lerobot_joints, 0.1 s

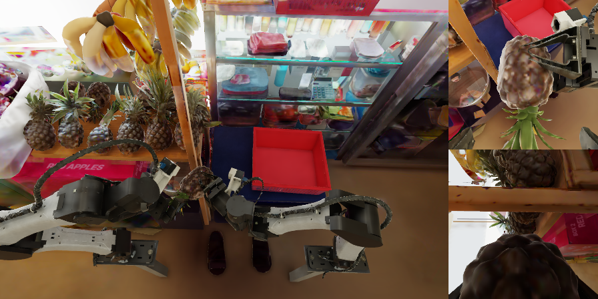R joints 80 103 54 45 36 90, 185 100 849, 72 69 -5, -2 -6 -100, 78. L joints -78 54 72 -69 -24 -31, 112 170 920, 52 -48 -71, -64 -77 5, 92. Camera -154 16 1555, 55 2 -84, 3 -100 0
{"right_j1.pos": 79.7, "right_j2.pos": 103.2, "right_j3.pos": 54.3, "right_j4.pos": 45.0, "right_j5.pos": 36.1, "right_j6.pos": 90.2, "right_grip.pos": 84, "left_j1.pos": -78.3, "left_j2.pos": 53.7, "left_j3.pos": 71.9, "left_j4.pos": -69.5, "left_j5.pos": -24.2, "left_j6.pos": -31.1, "left_grip.pos": 99}

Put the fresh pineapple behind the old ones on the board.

{"right_j1.pos": 79.6, "right_j2.pos": 102.7, "right_j3.pos": 54.0, "right_j4.pos": 47.3, "right_j5.pos": 35.5, "right_j6.pos": 89.8, "right_grip.pos": 40, "left_j1.pos": -78.3, "left_j2.pos": 53.7, "left_j3.pos": 71.9, "left_j4.pos": -69.5, "left_j5.pos": -24.2, "left_j6.pos": -31.1, "left_grip.pos": 100}
